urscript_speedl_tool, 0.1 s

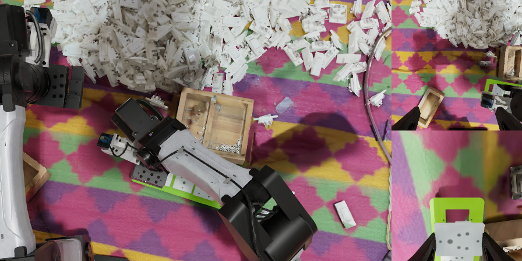R -90 1006 328, -15 98 16, 30 -10 95, 55. L -247 765 393, 4 90 44, 99 1 -12, 95. Camera 1071, 0 93 37, 100 0 0

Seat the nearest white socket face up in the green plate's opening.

speedl(in_tool([0.000, 0.004, 0.011, -0.03, 0.04, 0.01]), a=5) # right
rq_move(137) # right
speedl(in_tool([0.000, 0.000, 0.000, 0.00, 0.00, 0.00]), a=5) # left
rq_move(0) # left
